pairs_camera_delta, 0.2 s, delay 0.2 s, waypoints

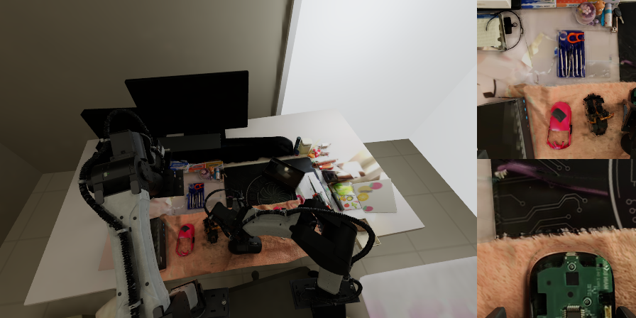R -1 240 817, 0 14 99, 100 -2 0, 72. L -214 78 585, -3 19 98, 100 -8 5, 94. Camera 804, -2 -62 -79

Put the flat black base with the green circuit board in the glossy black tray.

R: position x=+6 y=+3 z=+4 rotation rx=-1.1 ry=+0.5 rz=-0.1 grip=-1
